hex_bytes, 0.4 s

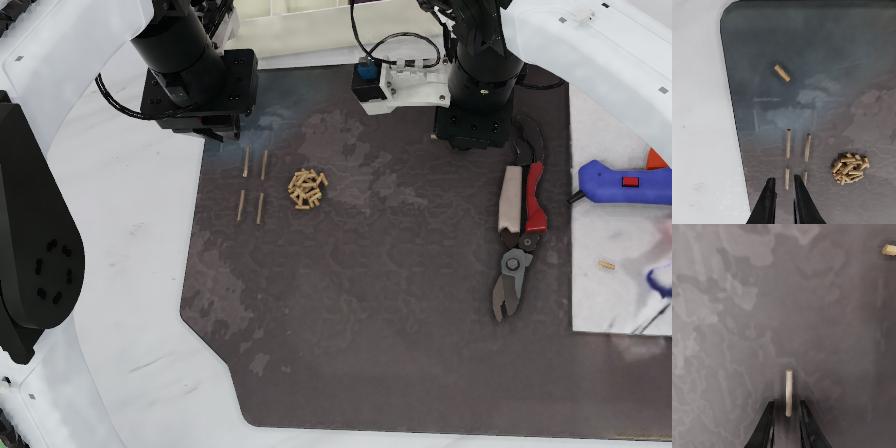R -2 702 401, -21 98 4, 15 0 99, 20. L -234 653 402, 0 100 0, 100 0 -8, 13. Camera 719, -17 90 40, 98 18 0

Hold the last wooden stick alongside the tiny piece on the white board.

7FA7F87D88007E980FE59800800800800800800DDA
